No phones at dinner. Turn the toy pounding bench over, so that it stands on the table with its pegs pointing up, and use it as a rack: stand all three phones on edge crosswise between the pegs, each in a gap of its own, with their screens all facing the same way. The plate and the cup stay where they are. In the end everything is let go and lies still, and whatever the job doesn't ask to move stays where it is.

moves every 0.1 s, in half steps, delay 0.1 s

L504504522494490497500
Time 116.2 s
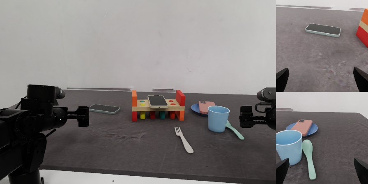C515 R590555391515523596599497485088 L444564405515531594599495486088

L508508545489478493500
L506496568493466489500
L506482580497458486500
L508486584496458484500
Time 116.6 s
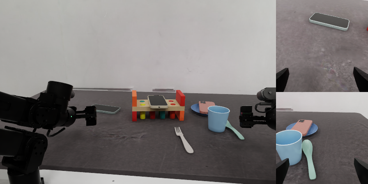C515 R590555391515523596599497485088 L446568413504543590600492499088

L508496580493458485500
L509502575489458485500
L509506573487458487500
L505516570483458490500
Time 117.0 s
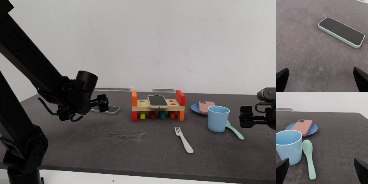C515 R590555391515523596599497485088 L450568430483551584595484528088

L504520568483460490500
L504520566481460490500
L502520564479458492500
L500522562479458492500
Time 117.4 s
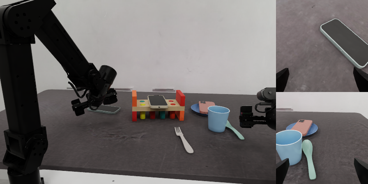C515 R590555391515523596599497485088 L454570445469562572584482552088

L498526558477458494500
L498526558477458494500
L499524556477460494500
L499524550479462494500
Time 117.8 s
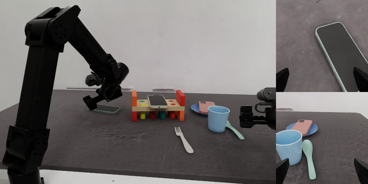C515 R590555391515523596599497485088 L456573458459571557569483570088

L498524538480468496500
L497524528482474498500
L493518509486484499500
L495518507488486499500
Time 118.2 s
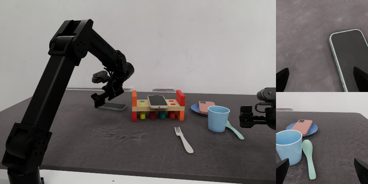C515 R590555391515523596599497485088 L458575467453577543555487583088

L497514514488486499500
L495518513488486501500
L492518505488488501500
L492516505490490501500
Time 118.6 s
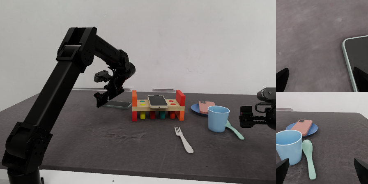C515 R590555391515523596599497485088 L459575471452580537548489587088

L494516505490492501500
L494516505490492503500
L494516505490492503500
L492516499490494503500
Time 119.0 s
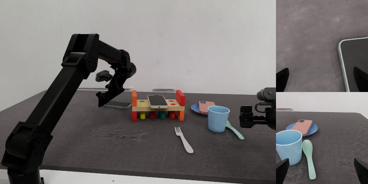C515 R590555391515523596599497485088 L460576474452581533543490589088

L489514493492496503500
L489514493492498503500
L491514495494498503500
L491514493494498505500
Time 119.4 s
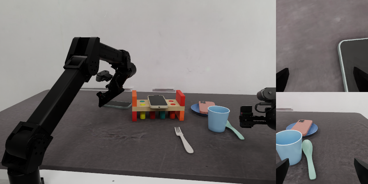C515 R590555391515523596599497485088 L460576474452582531542491590088

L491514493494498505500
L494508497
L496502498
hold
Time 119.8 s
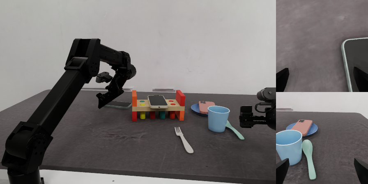C515 R590555391515523596599497485088 L459578474451582528541493591088

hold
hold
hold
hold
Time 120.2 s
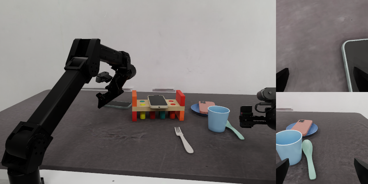C515 R590555391515523596599497485088 L459578474450582529541493591088

L505494508500518502500
L509486515500534502500
L515474527502544502500
L517470531504548500500
L517480527502548500500
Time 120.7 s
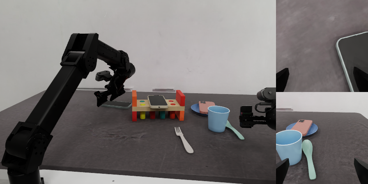C515 R590555391515523596599497485088 L459576475455581538561497579088

L517484529500548500500
L519484528502548500500
L517486527502550500500
L517486529502550498500
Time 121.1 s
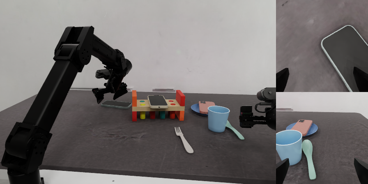C515 R590555391515523596599497485088 L461575478466581548581499559088

L517486531502550498500
L519486528502550500500
L521488528504550500500
L525490530504550500500
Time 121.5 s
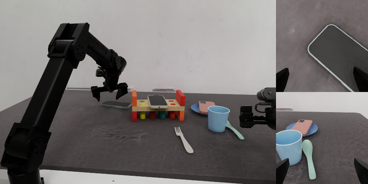C515 R590555391515523596599497485088 L461575481478582553593501537088

L525490534504550498500
L529492535506550497500
L531494535506550497500
L533498535506548497500
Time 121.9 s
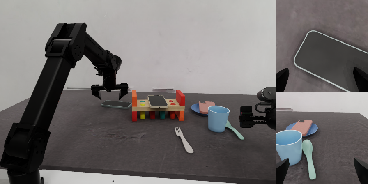C515 R590555391515523596599497485088 L464575487496582557600501505088

L531496533506542497500
L529496529506534497500
L522492520506522495500
L520492516506518495500
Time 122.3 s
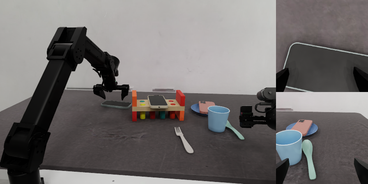C515 R590555391515523596599497485088 L467577490506582557599502486088

L520492518506520495500
L522494520506522495500
L522494520506522495500
L520494518504522496500
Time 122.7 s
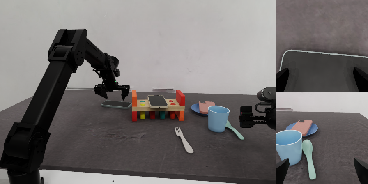C515 R590555391515523596599497485088 L469577493512581557597502477088

L517494512504518496500
L513494507504512496500
L511492505504506496500
L511492505504504496500
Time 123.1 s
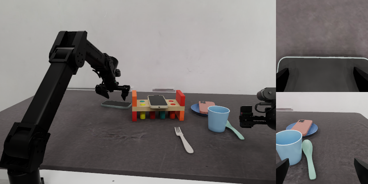C515 R590555391515523596599497485088 L470577494515581556596502471088

L511492507504504496500
L511492507504504496500
L509492505504504496500
L506494503
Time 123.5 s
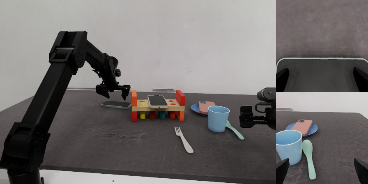C515 R590555391515523596599497485088 L471577494517581556595501470088

L502496504
hold
hold
L506504518
L511510533
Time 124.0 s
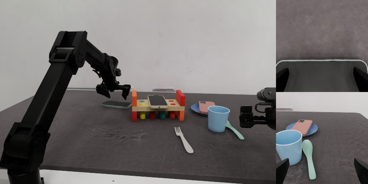C515 R590555391515523596599497485088 L472576496518579558595500469088

L514524537
L514532537
L513538527
L509540515
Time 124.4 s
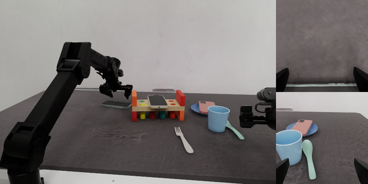C515 R590555391515523596599497485088 L474581504519579558595500469088

L503528488494510503500
L499514466492520505500
L495498452492530505500
L490504439490536505500
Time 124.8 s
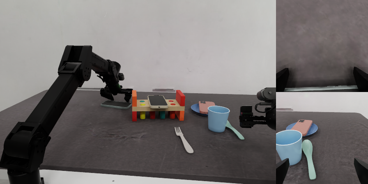C515 R590555391515523596599497485088 L474583501523581554592501460088

L486510433489542507500
L486516433487544509500
L481518431485544511500
L479520430483544512500
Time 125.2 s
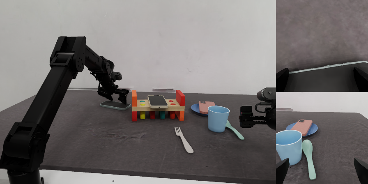C515 R590555391515523596599497485088 L472582492533583545578502438088

L475520430483544512500
L471520430483546514500
L465520433485546513500
L461522431485546511500
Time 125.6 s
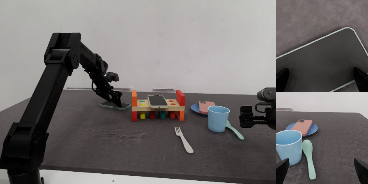C515 R590555391515523596599497485088 L468582484538586533561503421088

L462516439489542507500
L465516445488534505500
L469516451488528503500
L480516462488516503500
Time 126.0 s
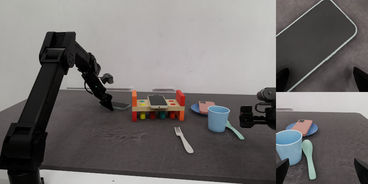C515 R590555391515523596599497485088 L461582478543588522537505407088

L480514464488512503500
L480514464488512505500
L478514462486512503500
L478514464486512503500
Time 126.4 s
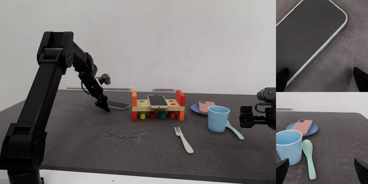C515 R590555391515523596599497485088 L459582476544588519529506405088

L481514466486512503500
L483516469488512503500
L485514473490510503500
L493504485496506500500
